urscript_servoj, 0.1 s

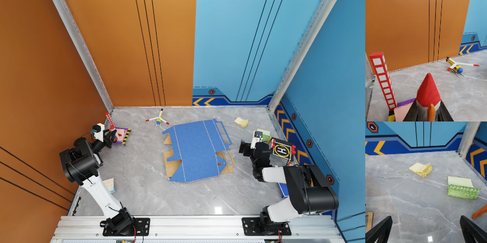R joints 3 87 22 43 11 4, 387 -320 84, 91 -15 -38, -16 -99 2, 93. L joints 36 121 52 65 64 5, 451 451 120, 89 -46 -3, -46 -89 -2, 24. Camera -135 49 875, 65 1 -76, 0 -100 -1
servoj([0.0474, 1.5226, 0.3862, 0.7519, 0.1954, 0.0668]) # right
rq_move(0) # right
servoj([0.6348, 2.1078, 0.9068, 1.1331, 1.1180, 0.0805]) # left
rq_move(189) # left

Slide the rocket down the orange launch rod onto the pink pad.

servoj([0.6344, 2.1336, 0.8806, 1.1862, 1.0919, 0.0670]) # left
rq_move(203) # left
